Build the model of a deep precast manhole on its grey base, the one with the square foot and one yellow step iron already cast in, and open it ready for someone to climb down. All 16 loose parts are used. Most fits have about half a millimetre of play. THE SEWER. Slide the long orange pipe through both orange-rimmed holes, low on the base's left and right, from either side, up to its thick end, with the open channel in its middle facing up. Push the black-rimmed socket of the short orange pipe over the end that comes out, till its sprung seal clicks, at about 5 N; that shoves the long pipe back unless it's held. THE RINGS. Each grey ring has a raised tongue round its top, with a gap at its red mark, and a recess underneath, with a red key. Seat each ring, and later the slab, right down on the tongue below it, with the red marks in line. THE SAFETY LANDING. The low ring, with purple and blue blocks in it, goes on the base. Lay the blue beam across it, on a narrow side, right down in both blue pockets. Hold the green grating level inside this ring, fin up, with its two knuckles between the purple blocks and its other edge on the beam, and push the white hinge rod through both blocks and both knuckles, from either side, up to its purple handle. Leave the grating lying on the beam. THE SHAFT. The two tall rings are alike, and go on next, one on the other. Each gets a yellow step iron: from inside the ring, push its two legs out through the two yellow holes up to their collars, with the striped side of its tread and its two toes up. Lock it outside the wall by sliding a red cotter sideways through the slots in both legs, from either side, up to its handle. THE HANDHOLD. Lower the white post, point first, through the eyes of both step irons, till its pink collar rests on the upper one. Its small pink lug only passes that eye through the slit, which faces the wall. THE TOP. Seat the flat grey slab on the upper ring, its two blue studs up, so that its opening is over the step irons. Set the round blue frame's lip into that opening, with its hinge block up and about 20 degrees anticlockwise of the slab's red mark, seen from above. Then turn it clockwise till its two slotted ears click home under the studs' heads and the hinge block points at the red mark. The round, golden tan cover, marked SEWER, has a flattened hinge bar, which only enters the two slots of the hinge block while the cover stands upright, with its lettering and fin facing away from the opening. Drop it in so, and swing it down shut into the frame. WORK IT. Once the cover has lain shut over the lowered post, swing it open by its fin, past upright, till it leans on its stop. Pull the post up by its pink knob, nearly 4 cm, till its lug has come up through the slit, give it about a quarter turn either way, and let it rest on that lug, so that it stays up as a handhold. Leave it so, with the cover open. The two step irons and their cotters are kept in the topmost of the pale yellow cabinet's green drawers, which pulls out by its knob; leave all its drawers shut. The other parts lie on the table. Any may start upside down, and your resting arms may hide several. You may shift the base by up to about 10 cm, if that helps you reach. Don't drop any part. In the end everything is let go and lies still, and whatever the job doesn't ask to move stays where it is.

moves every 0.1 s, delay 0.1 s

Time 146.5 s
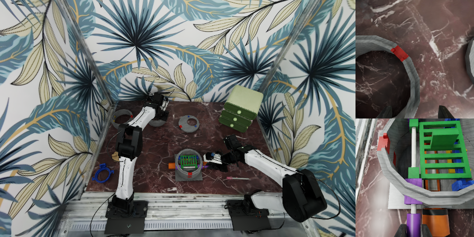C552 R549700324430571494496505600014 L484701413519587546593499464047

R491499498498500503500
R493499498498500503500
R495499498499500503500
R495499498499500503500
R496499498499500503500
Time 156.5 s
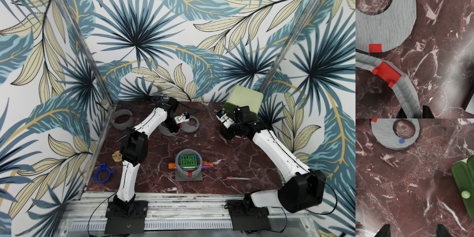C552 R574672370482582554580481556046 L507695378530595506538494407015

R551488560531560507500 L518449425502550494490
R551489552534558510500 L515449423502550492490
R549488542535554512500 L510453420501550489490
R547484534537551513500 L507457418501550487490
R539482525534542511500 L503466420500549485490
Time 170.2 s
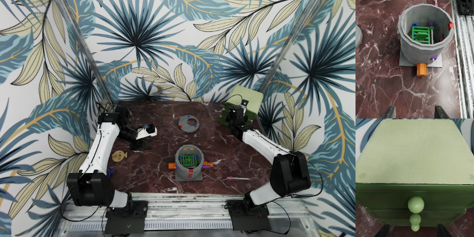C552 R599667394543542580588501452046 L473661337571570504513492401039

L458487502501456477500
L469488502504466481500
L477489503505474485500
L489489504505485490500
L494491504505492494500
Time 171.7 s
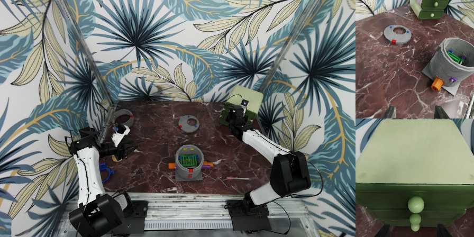C552 R599667394543542580588501452046 L457658336573550546561481423039

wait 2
R505504506501501499500
R508508511501502499500
R509509512
R508507512
R506501512
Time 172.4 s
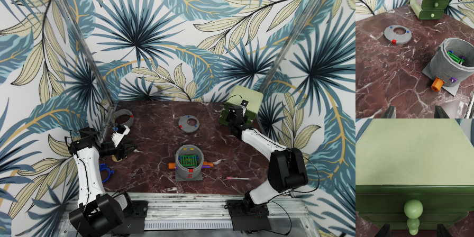C552 R601671396545543578587500450046 L457658336573550546561481423039

R503497510503500500500
R502498510
R502500509
R503501510
R503501507
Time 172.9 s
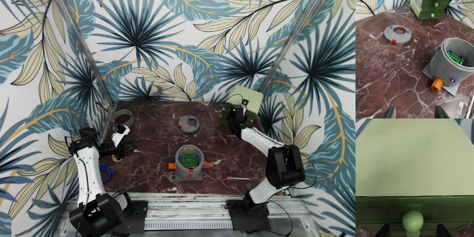C552 R603672399546541578586501449046 L457658336573550546561480424039

R502501507
R502501508
R501501507
R501500505
R499499503
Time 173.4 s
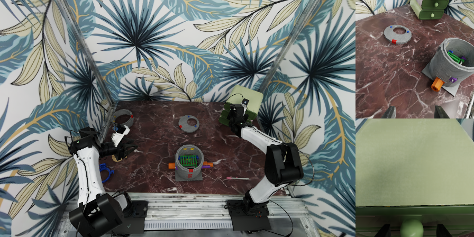C552 R604673401547541578586501449046 L457658336573550546561480424039

R499498503
R499498503
R499499503
R500499502
hold
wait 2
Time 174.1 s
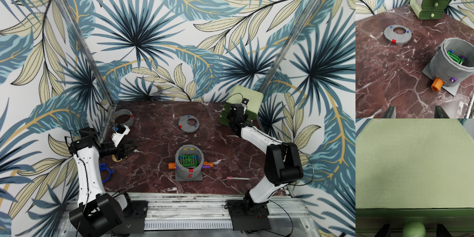C552 R604672402546541579586501450046 L457658336573550546561480424039

R500500500500500500470
R500500500500500500470
R500500500500500500484
R500500500500500500494
R500500500500500500494
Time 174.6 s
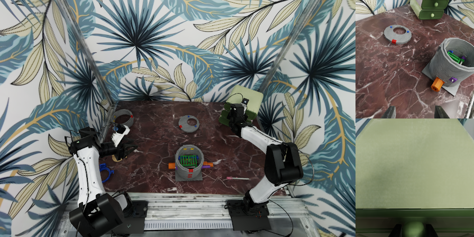C552 R604672402546541579586501450023 L457658336573550546561481423039

R500500500500500500494
R500500500500500500504
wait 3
R497500495
R493501490
R487502478
R483502467
R477503457
R476503455
R476503455
R476503456
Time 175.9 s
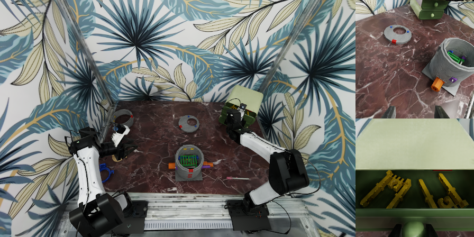C552 R598673391546540579586501450023 L457658336573550546561481423040

R477504456
R479504459
R484503467
R487503471
R489503474
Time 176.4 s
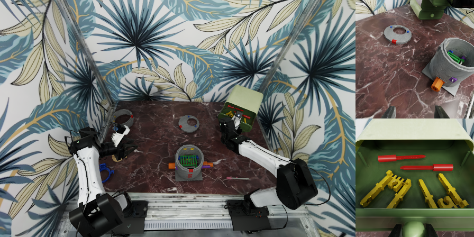C552 R590673379546540579586501449023 L457658336573550546561481423040

R490503474
R491503476
R493503479
R495503483
R496502484
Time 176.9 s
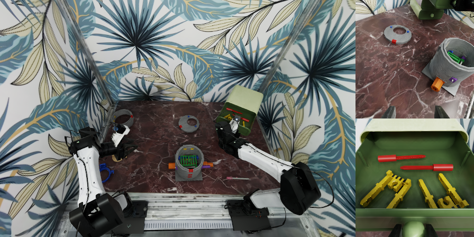C552 R586673373546540579586501449023 L457658336573550546561481423040

R495503484
R496503485
R496503484
R496503484
R497503485
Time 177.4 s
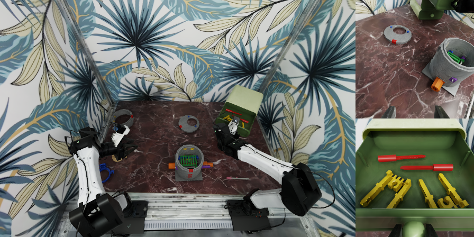C552 R585673371547540579586501449023 L457658336573550546561481423040

R499502487
R500502489
R500502490
R500502490
R500502490
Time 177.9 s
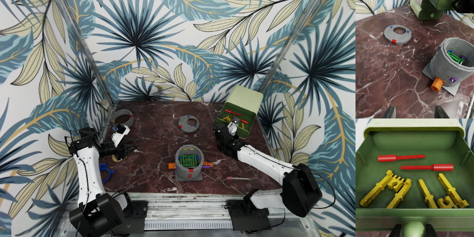C552 R584673369546540579586501449023 L457658336573550546561481423040

R500502492
R501502495
R502502497
R502502498
R502502499
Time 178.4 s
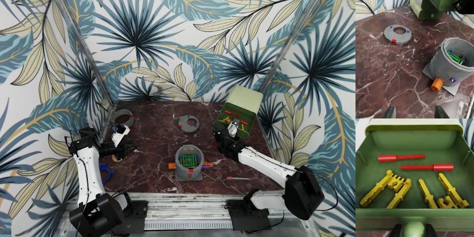C552 R583673367545540579587501450023 L457658336573550546561481423040

R502502499
R502502499
R502502499
R502502499
R502502499
R502502499
R502502499
R502502500
R502502500
R502502500
R501502500
R501502499
hold
R500501500500500500517
R500500500500500500517
R498493500499499499511
R496484502
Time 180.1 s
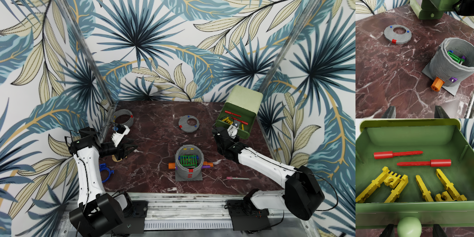C552 R584675366546541578586501449039 L457658336573550546561481423040

R495471501
R493457501503498500500
R493455502497498504500
R494462502490498508500
R495473502483497510500
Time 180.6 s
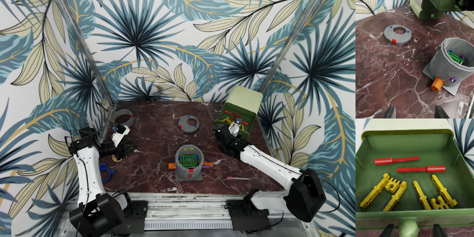C552 R584667366547544577585502447039 L457658336573550546561481423040

R496486500477496511500
R496496497473495512500
R494497495472494513500
R492499494480493510500
R492500494487493506500
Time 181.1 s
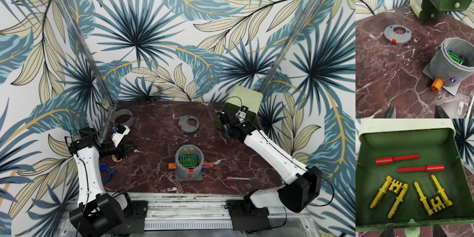C552 R585660367540566563583502445039 L457658336573550546561481423040

R491502494492493503500
R491498499496494502500
R491495503498494502500
R491493505500495502500
R492493506500495501500
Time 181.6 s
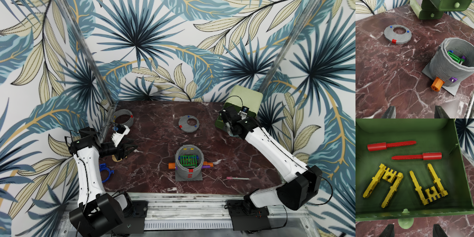C552 R585662364537573557584500446039 L457658336573550546561481423040

R495495504500496500500
R497498503
R498499501
R499499501
R499499501
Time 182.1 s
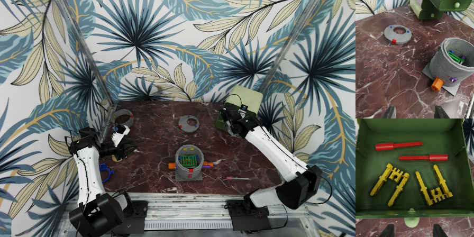C552 R583660365534574558586500449039 L457658336573550546561481423040

hold
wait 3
R500497504498497499500
R500495507494493498500
R500492512486485496500
R502492514479478494500
